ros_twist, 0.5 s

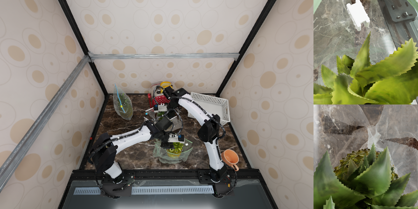R 358 -4 174, -2 30 -95, 100 4 0, 57. L 150 -53 150, -19 -64 -75, -96 28 0, 48. Camera -126 65 886, 64 -1 -77, -1 -100 0

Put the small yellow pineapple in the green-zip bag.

right_twist: {linear: {x: -0.003, y: 0.004, z: 0.006}, angular: {x: 0.02, y: 0.00, z: 0.00}}
right_gripper: {position: 0.076}
left_twist: {linear: {x: 0.004, y: -0.001, z: 0.008}, angular: {x: 0.00, y: -0.02, z: 0.02}}
left_gripper: {position: 0.068}
